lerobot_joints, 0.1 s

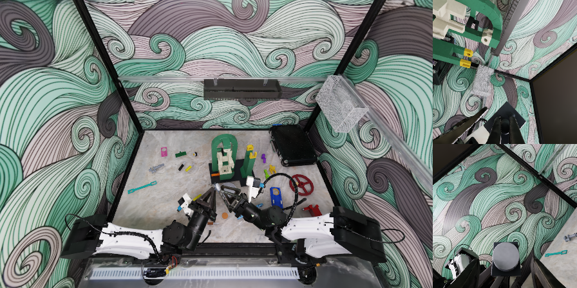R joints 69 77 20 78 11 50, 159 30 286, 50 79 35, 66 -9 -75, 55. L joints -87 55 15 59 -60 -95, 157 70 281, 89 -42 18, 1 42 91, 10. Camera -126 57 887, 64 0 -76, 0 -100 0
{"right_j1.pos": 69.0, "right_j2.pos": 77.5, "right_j3.pos": 20.3, "right_j4.pos": 77.5, "right_j5.pos": 10.9, "right_j6.pos": 49.8, "right_grip.pos": 60, "left_j1.pos": -87.4, "left_j2.pos": 54.7, "left_j3.pos": 15.4, "left_j4.pos": 59.3, "left_j5.pos": -60.4, "left_j6.pos": -94.9, "left_grip.pos": 10}

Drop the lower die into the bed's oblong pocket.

{"right_j1.pos": 67.9, "right_j2.pos": 79.2, "right_j3.pos": 21.5, "right_j4.pos": 78.4, "right_j5.pos": 9.4, "right_j6.pos": 50.2, "right_grip.pos": 59, "left_j1.pos": -87.4, "left_j2.pos": 54.7, "left_j3.pos": 15.4, "left_j4.pos": 59.3, "left_j5.pos": -60.4, "left_j6.pos": -94.9, "left_grip.pos": 0}
